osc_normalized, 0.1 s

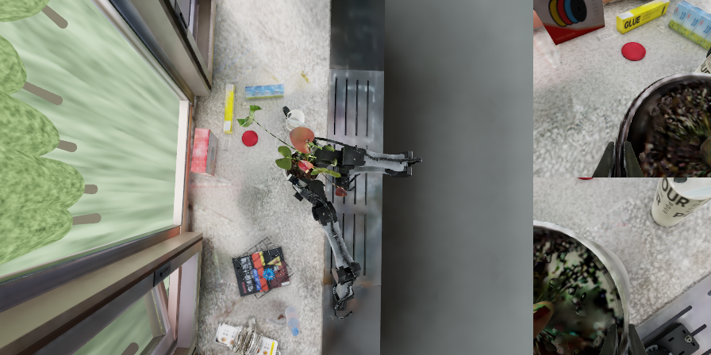R 177 -352 209, 38 -21 -90, -60 -79 -7, 11. L 284 -231 203, 62 -50 -61, -59 -80 5, 9. Camera 397 -149 1437, 0 -7 -100, -100 -4 0

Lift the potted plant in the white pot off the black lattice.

[-0.003, -0.009, -0.011, -0.001, -0.004, -0.008, 1.00, 0.000, -0.017, -0.010, -0.012, -0.006, 0.000, 1.00]
